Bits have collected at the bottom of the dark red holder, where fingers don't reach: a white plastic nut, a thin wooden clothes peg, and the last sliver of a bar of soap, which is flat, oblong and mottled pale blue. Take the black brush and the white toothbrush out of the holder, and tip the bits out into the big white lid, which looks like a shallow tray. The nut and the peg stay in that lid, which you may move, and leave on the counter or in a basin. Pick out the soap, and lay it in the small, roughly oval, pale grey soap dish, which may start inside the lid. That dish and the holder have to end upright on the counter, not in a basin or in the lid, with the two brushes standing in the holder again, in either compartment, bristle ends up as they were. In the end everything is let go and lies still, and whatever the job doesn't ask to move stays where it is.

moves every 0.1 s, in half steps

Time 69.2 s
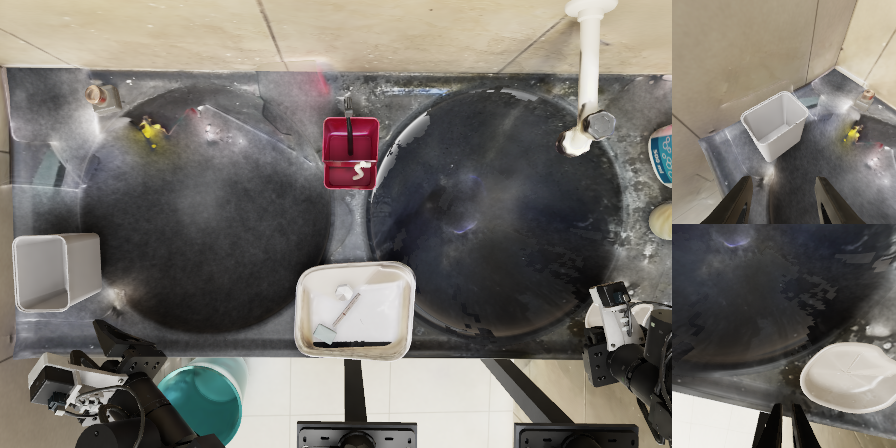C593 R603705197495598517597501525008 L419663202429545553560501580046

R353480486492464501515
R351484484488464503508
R353492482484464501511
R353496480484462499507
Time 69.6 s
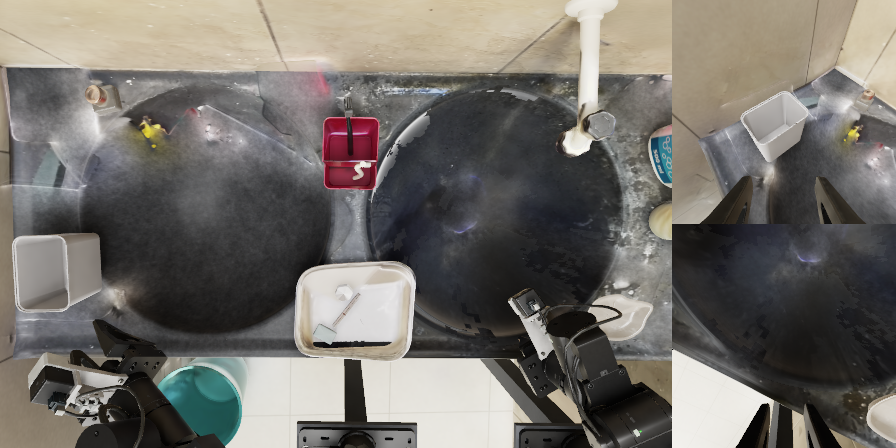C593 R577700197489599513586502551026 L419663202429545553560501580046

R355502476484458497511
R357506476486454495508
R362514474485456493500
R364520475485456493500
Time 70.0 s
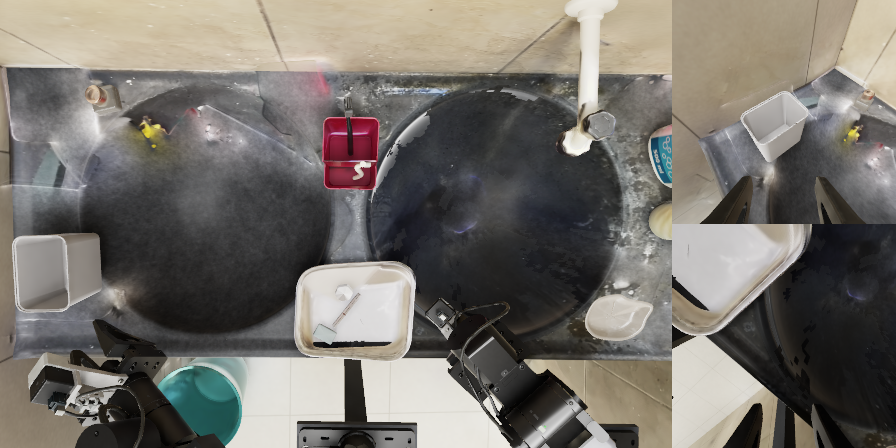C593 R549699196489599506567503575036 L419662202429545553560501580046

R368526473485456491500
R372532469483456489500
R376538466483454487500
R381542462481452484500
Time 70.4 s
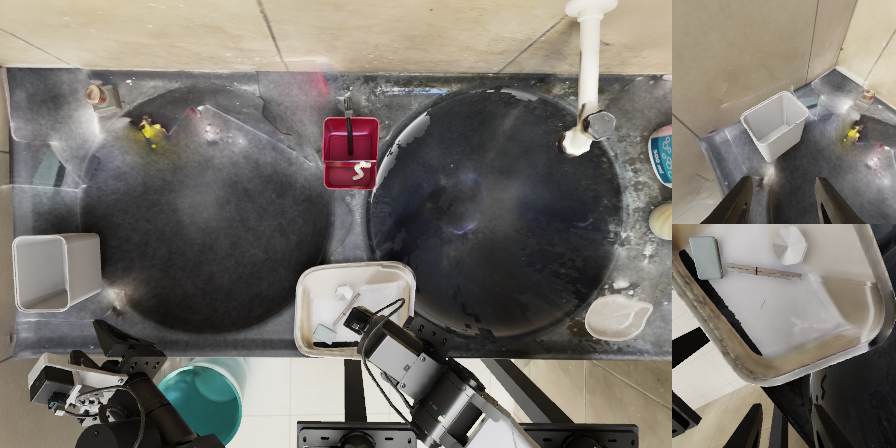C593 R525701195491600501548504588036 L419662202429545553560501580046

R385546462481454484500
R385548464481456484500
R398546469485462487500
R414546473487468487500
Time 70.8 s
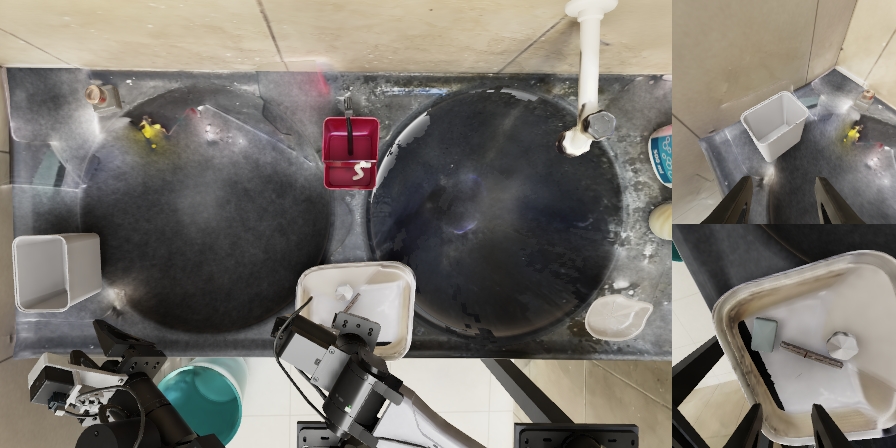C593 R502705195493600498529504596036 L419662202429545553560501580046

R442540475489478489500
R460538479491486491500
R488536477491492491500
R502536476491494489500
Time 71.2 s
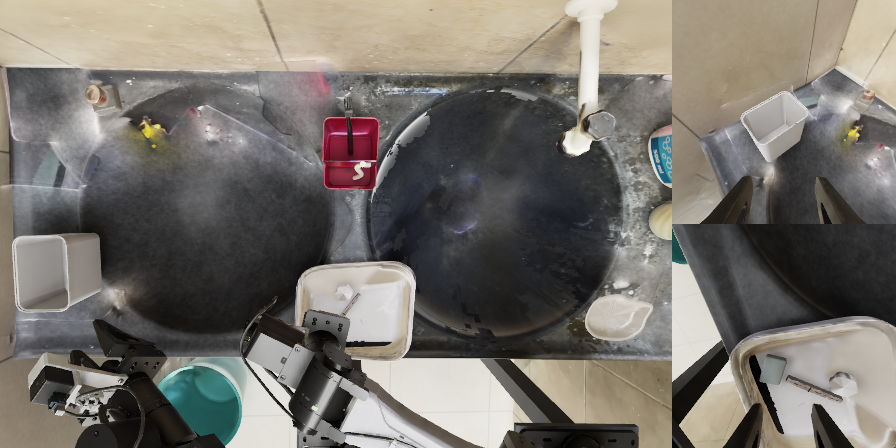C593 R494706196492600498523504597036 L419662202429545553560501580046

R508536475489496489500
R506536474491496489500
R504536476491496491500
R502536476491496491500
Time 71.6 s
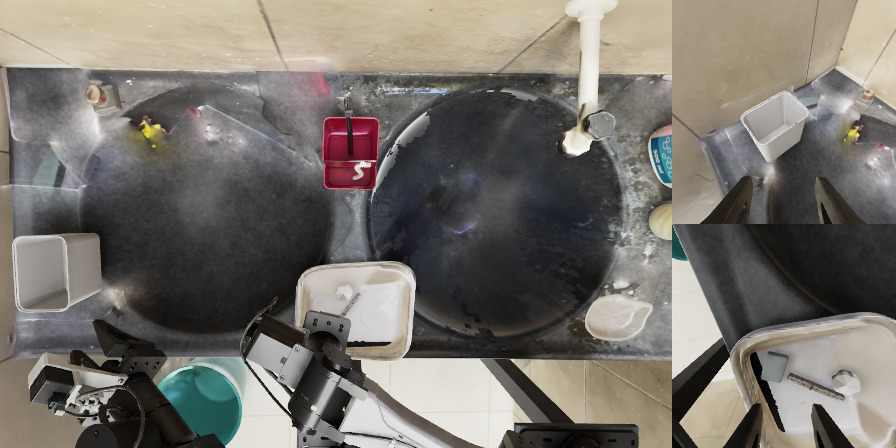C593 R494707195494600497522504597036 L419662202429545553560501580046

R502534480491496493500
R503522484492498495500
R501506492
R502498498
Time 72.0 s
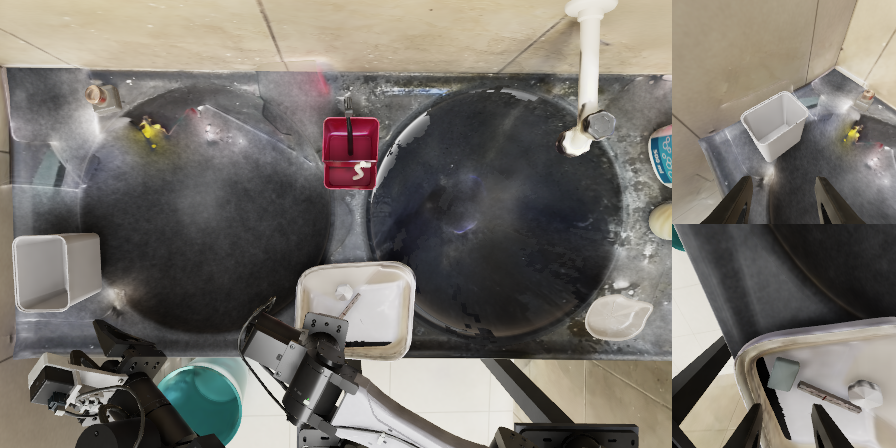C593 R494710193496600494521507597036 L419662202429545553560501580046

hold
hold
hold
R494508505506512502500
R485516513510524505500
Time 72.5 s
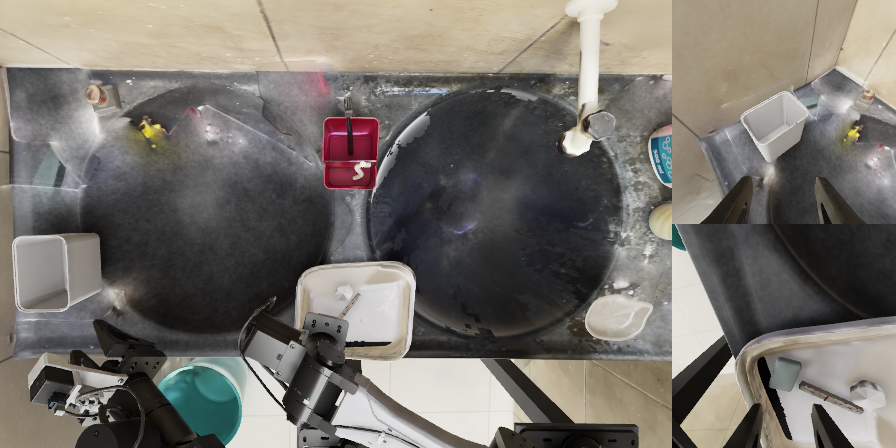C593 R495711192497600493521508597036 L419662202429545553560501580046

R483524509510524505500
R479522506509518507500
R479522506509512507500
R481520510509510507500
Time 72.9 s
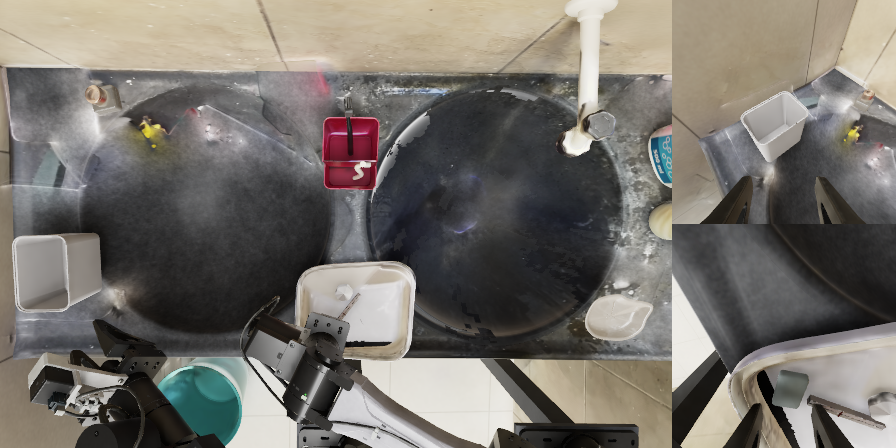C593 R495716191498600493528508596036 L419662202429545553560501580046

R483518513509508507500
R487520515507506507500
R495520512508506503500
R499520508506506500500
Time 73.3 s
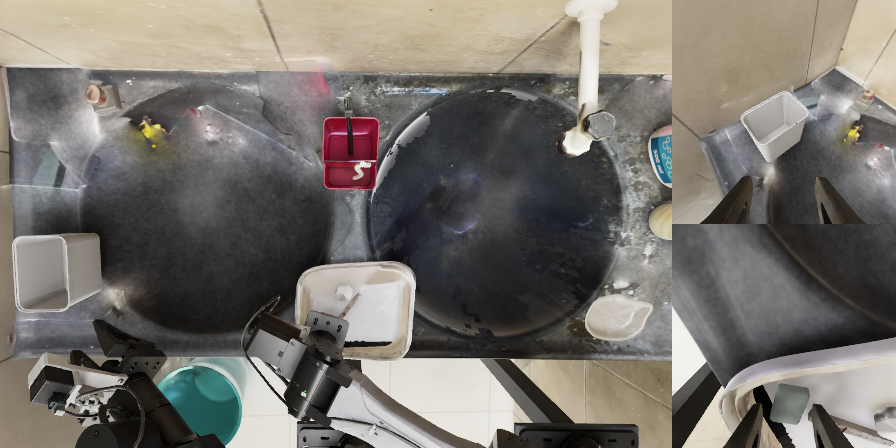C593 R494719191497600494529507595036 L419662202429545553560501580046

R501514506504506500500
R500510504504504500500
R500506504
R500504504
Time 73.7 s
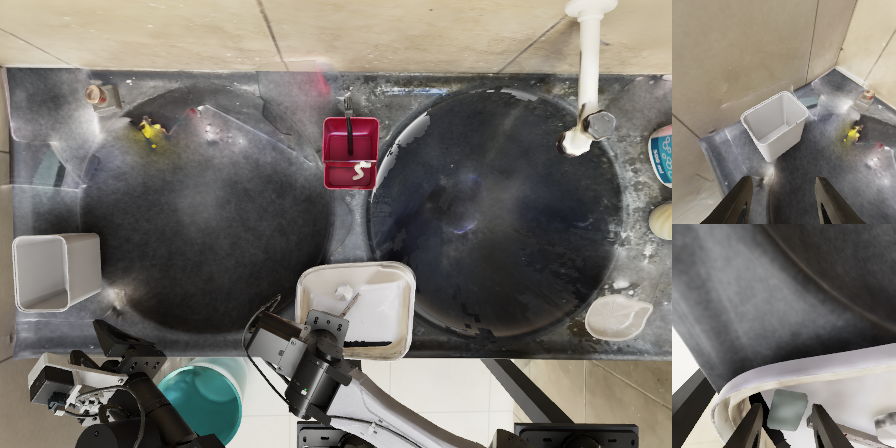C593 R494720191497600494529506595036 L419662202429545553560501580046

R500504504
R500504504
hold
hold
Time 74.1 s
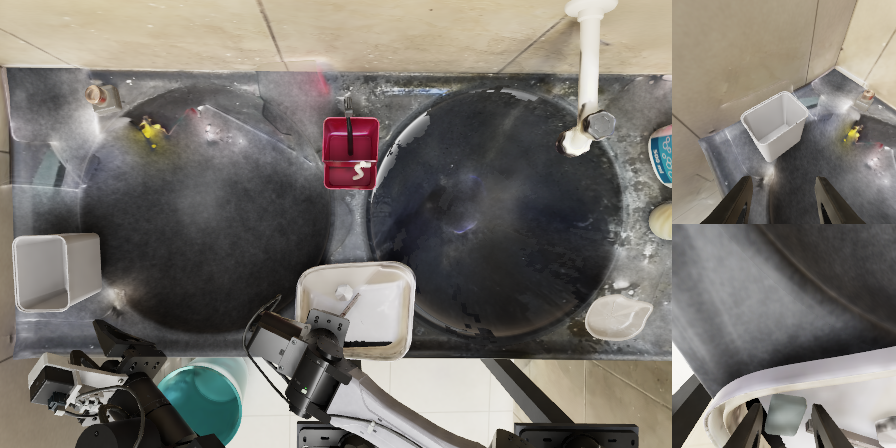C593 R494721192497600495530506595036 L419662202429545553560501580046

hold
R498496500
R498494500
R500496500
R500496500
R498496500500500500495
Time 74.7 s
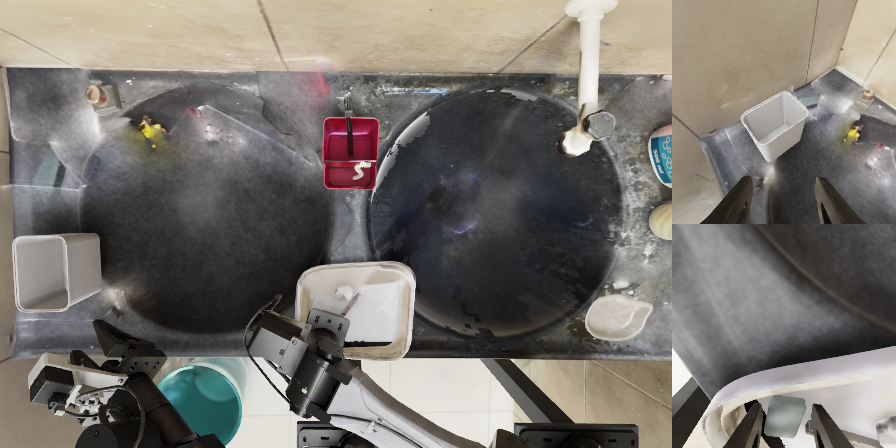C593 R494721192497600495531505595036 L419662202429545553560501580046

R498496500500500500495
R498496500500500500493
R498496500500500500493
R498496500500500500493
